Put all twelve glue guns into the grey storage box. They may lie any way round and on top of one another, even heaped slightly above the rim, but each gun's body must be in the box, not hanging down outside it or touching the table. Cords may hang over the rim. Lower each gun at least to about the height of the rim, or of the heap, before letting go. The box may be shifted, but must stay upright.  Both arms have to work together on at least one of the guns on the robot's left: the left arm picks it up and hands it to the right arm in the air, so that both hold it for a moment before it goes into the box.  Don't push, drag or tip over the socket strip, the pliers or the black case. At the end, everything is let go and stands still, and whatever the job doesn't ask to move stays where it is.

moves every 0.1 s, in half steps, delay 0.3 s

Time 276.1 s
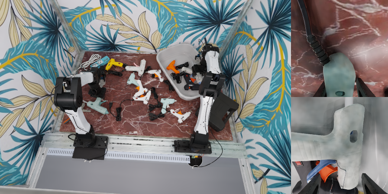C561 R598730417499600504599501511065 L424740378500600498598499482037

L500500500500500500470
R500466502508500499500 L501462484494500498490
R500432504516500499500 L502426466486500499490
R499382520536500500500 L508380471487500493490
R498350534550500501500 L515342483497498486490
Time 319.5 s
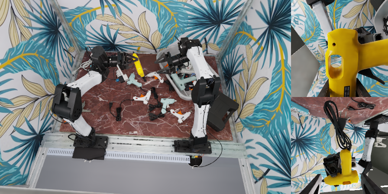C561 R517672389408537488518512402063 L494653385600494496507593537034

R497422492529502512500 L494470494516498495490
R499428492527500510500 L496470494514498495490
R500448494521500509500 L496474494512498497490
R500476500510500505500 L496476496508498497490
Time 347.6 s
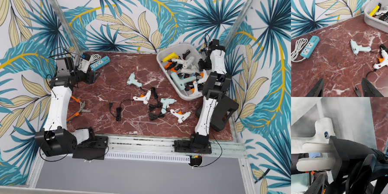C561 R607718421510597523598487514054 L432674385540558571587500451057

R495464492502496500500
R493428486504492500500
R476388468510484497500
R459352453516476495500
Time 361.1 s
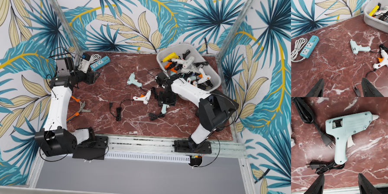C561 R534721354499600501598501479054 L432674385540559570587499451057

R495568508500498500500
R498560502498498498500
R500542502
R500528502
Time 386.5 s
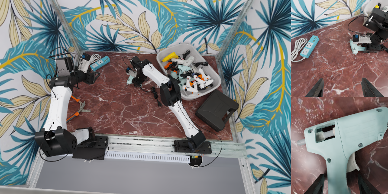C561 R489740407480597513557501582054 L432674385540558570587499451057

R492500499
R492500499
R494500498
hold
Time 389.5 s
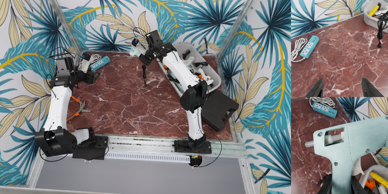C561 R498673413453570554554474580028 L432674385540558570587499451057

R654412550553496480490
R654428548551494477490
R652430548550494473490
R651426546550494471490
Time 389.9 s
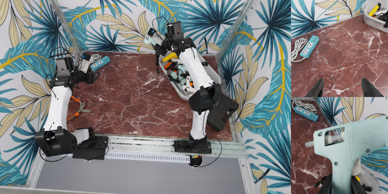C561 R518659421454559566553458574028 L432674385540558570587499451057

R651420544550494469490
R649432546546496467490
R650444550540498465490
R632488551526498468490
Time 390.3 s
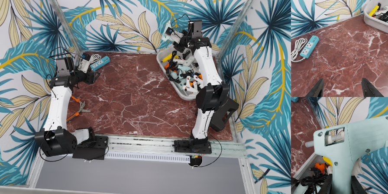C561 R548660431464556575547442566028 L432674385540558570587499451057

R615530548512500471490
R574576529495498480490
R541600517483496487490
R512614505475494492490
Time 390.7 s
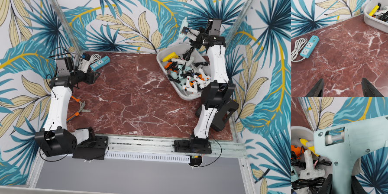C561 R570659438473552581540430559028 L432674385540558570587499451057

R504632498470494494490
R502646494464496496490
R501652492460498497490
R501650492460498497490
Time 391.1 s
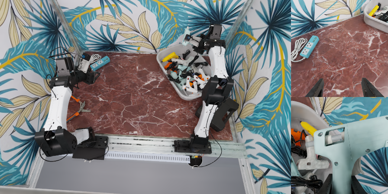C561 R580679442476563574535435567028 L432674385540558570587499451057

R501650490458498497490
R503636492462498497490
R508620495468500496490
R513570489478500495490
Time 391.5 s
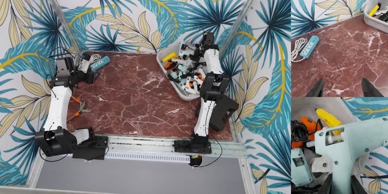C561 R579703442474577559534450580028 L432674385540558570587499451057

R517528485486502495490
R515506483492502495490
R515498487494502494490
R515496491496502494490
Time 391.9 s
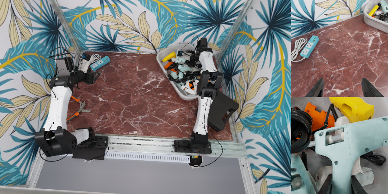C561 R577721443473584548532461586028 L432674385540558570587499451057

R517496491496502494490
R514496493
R510496495
R508498499
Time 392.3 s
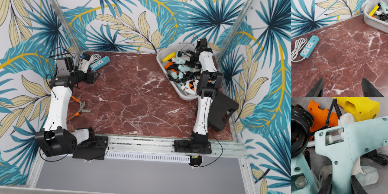C561 R578722442473585546532463587028 L432674385540558570587499451057

R508496501
R506496504
R504496504
R502498504
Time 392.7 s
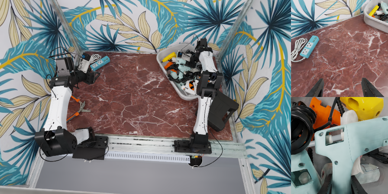C561 R578722441475586544531464588028 L432674385540558570587499451057

R502498504
R502498504
R500498504
R500498504
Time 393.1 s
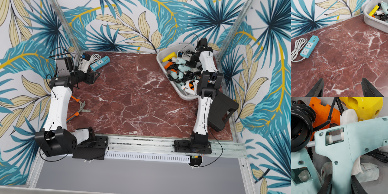C561 R579721440475586544532464588028 L432674385540558570587499451057

hold
hold
hold
hold
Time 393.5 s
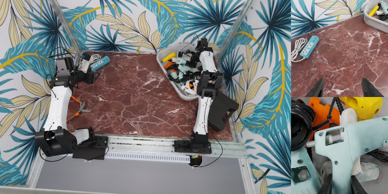C561 R579721441475586544532464588028 L432674385540558570587499451057

hold
hold
hold
hold
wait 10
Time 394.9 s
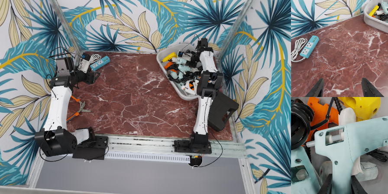C561 R579721441475586545532464588028 L432674385540558570587499451057

R498500500500500500527
R498500500500500500527
R498500500500500500523
R498502496
R498504496
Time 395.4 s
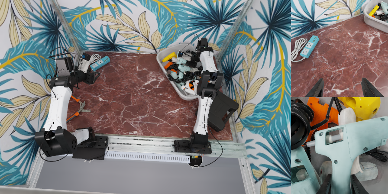C561 R579721441475586545532463587041 L432674385540558570587499451057

R500504496
R500504496
R501472480
R504438464496500502500
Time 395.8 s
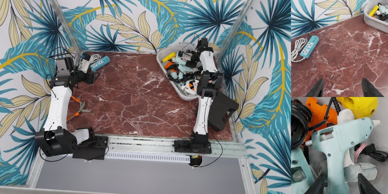C561 R580721441476586546532463587053 L432674385540558570587499451057

R506390441
R507340425502500502500
R503312402504498502500
R496306384
R489330370502498502500
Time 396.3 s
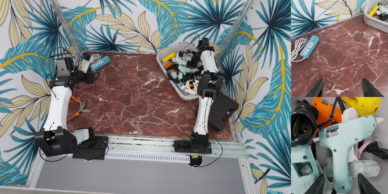C561 R580717437475587542533466588053 L432674385540558570587499451057

R485366363494498502500
R486404385492498503500
R490428406492498503500
R494460436494498502500
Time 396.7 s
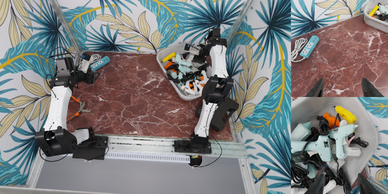C561 R581687423476585548533461586053 L432674385540558570587499451057

R495476458
R494480474
R495482478
R495482480
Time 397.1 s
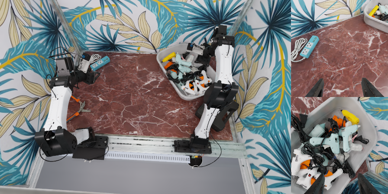C561 R580678412476586545532463587053 L432674385540558570587499451057

R495480482
R495482484
R497488490
R498498494
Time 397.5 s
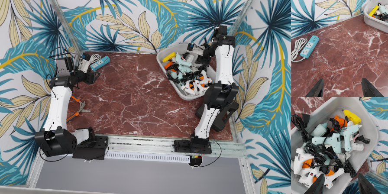C561 R580677411476586545532464587053 L432674385540558570587499451057

R500506500
R500508502
R500504502
R500504502
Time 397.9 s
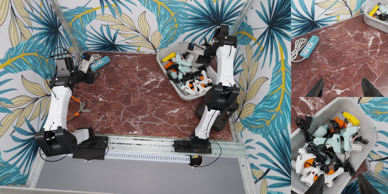C561 R580675409475585546532462587053 L432674385540558570587499451057

R500504502
R500504502
hold
hold
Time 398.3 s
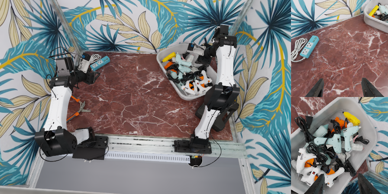C561 R580675409475585546532463587053 L432674385540558570587499451057

hold
hold
hold
hold
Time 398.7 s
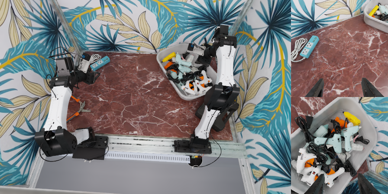C561 R580675409475586545532463587053 L432674385540558570587499451057

hold
hold
hold
hold
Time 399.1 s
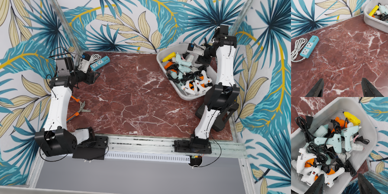C561 R580675409475586545532463587053 L432674385540558570587499451057

done
